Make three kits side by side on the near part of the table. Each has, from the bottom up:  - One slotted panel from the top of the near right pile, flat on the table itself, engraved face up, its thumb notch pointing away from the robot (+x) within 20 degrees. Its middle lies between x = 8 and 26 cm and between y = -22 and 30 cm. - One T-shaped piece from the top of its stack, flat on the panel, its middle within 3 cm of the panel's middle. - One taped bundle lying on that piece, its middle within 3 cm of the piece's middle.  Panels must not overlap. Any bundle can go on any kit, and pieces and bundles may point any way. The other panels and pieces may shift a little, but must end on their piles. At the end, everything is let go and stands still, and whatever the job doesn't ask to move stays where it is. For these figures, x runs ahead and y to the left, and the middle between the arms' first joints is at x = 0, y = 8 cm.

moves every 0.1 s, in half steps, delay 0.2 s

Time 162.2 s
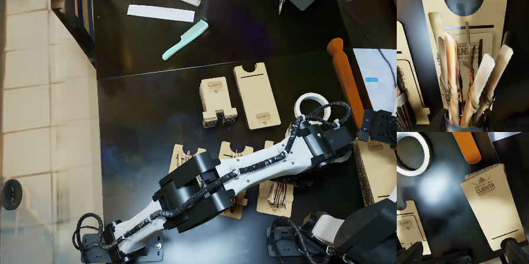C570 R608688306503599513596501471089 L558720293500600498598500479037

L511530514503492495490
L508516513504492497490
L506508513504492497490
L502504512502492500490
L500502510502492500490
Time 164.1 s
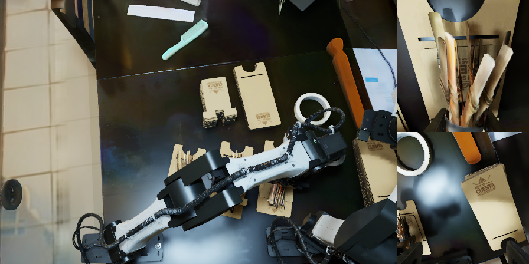C570 R608688306503599513596501471089 L559726293502600499598498479037

L496514513502492500490
L496508513502492500490
L496506513502492500490
L496502513502492500524
L496502513502492500524
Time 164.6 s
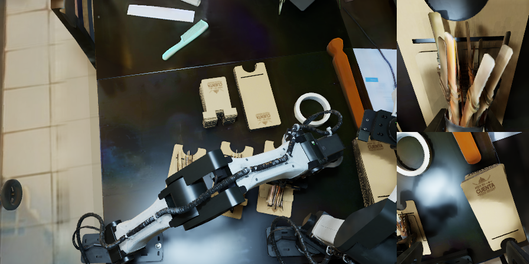C570 R608688306503599513596501471089 L559728293502600499598498479037

L496500513502492502519
L494500513500492502500
L494500513500492502500
L494500513500492502500
L494500513502492502500
L494500513502492502500
L496500511500492502500
L496500509500494502500
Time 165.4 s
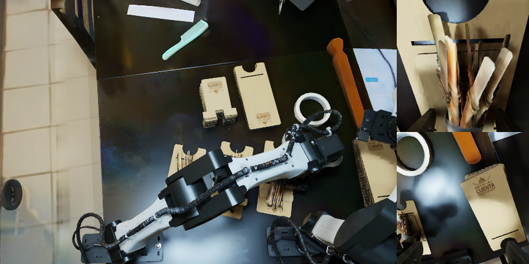C570 R608688306503599513596501471089 L559728294502600499598498479059

L496500509500494502500
L496498509500494502500
L497498509502494502500
L497498509500494502500
L497498509502494502500
L497498509502494502500
L497498509502494502500
L497498509500494502500
L497498509502494502500
L497490509502494502500
L499480508
L502462510
L502446510
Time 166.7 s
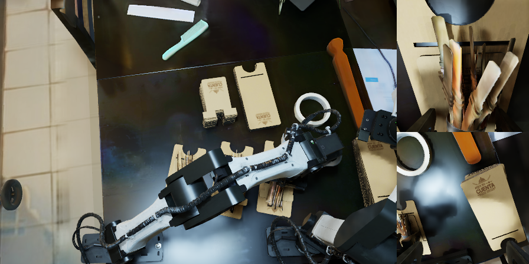C570 R608688306503599513596501471089 L559728294502600499598498480059

L499418508
L491398506499496504500
L456378528499494504500
L422370551501492506500
L379378573501492506500
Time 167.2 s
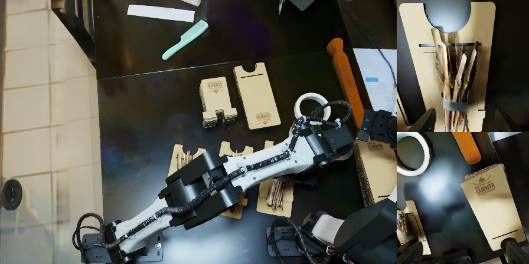C570 R608688306503599513596501471089 L562715298504600500598496482059

L361372588504494501500
L351378586508498497500
L340398571508500499500
L333422554507502503500
L333432544507504503500
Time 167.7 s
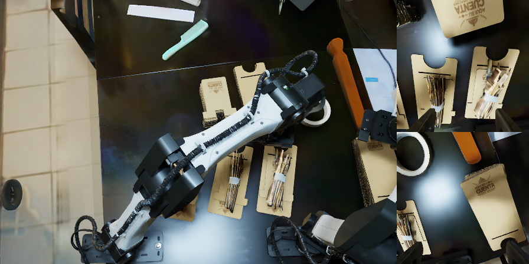C570 R608688306503599513596501471089 L539699316506600502600494492059

L331436532509504503500
L327434523511504502500
L324436505511504502500
L326440493513504504500
L327450474511504506500
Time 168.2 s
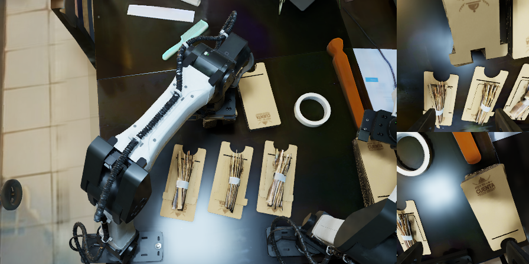C570 R608688306503599513596501471089 L506690326506600506600494499059

L329456462512504508500
L343464449510504510500
L355470439510504510500
L390476441508508511500
L417482446506508511500
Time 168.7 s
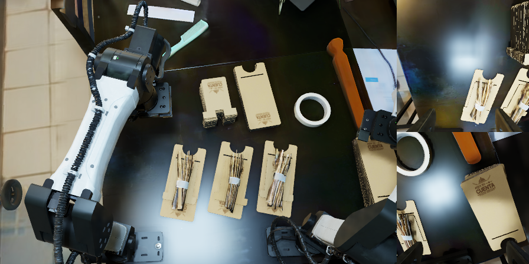C570 R608688306503599513596501471089 L471684321504599514600495507059

L446486459506510509500
L459490463504508509500
L473488472503506508500
L482486479503506508500
L487486482503504506500
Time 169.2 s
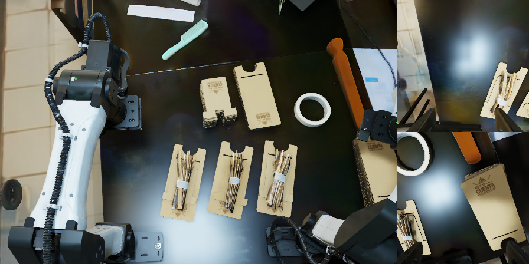C570 R608688306503599513596501471089 L462683317502599515600497505059

L487488482503504506500
L487488482503502506500
L489488482503502506500
L491486481503502506500
L489486484503502506500
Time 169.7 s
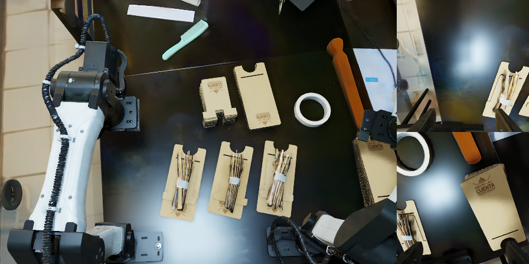C570 R608688306503599513596501471089 L462683316502599515600497504059

L489486484503502506500
L489486484503502506500
L491486483503502506500
L489486484503502506500
L491488483
L491492485
L491492485
L491492485
L491492485
L491492485
L492492487
L494494489
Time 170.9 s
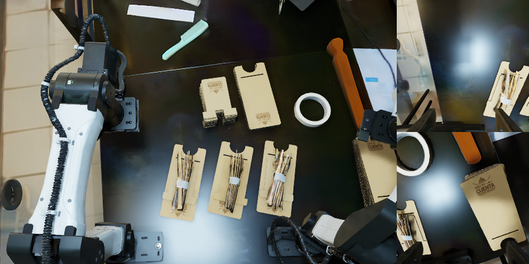C570 R608688306503599513596501471089 L461683316502599516600498504059

L497498492
L497500494
L497500496
L497500496
L497500496
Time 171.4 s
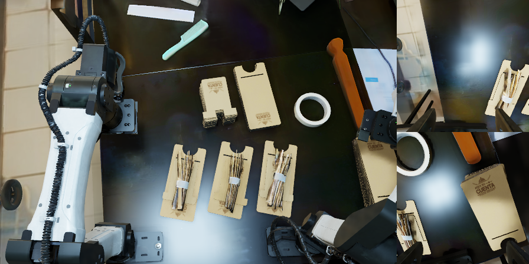C570 R608688306503599513596501471089 L461682315501599517600499503059

hold
hold
hold
hold
hold
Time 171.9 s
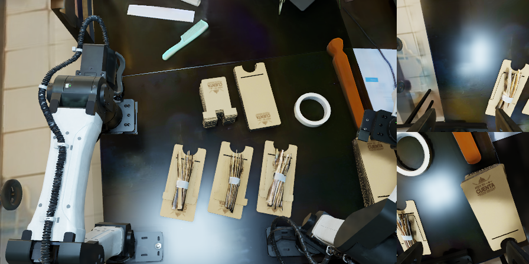C570 R608688306503599513596501471089 L461682315500599517600499503059

hold
hold
hold
hold
hold
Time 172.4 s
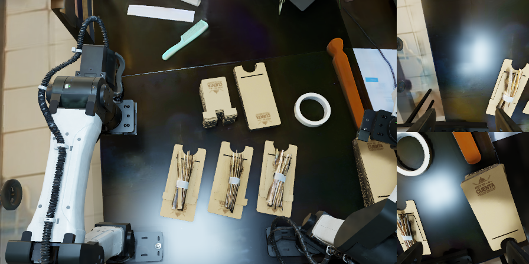C570 R608688306503599513596501471089 L460682314500599516600499503059

done
